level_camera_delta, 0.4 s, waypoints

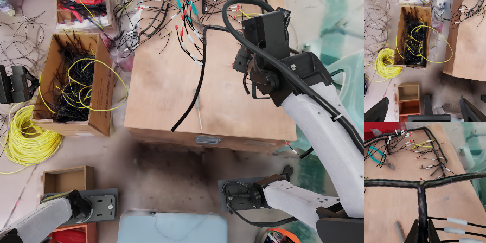R 202 495 321, 20 73 65, 94 5 -35, 11. L -339 419 198, -1 88 47, 100 -3 7, 92. Camera 731, 3 96 28, 100 -3 0

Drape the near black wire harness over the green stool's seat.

R501494501502500500489 L500500500500500500500
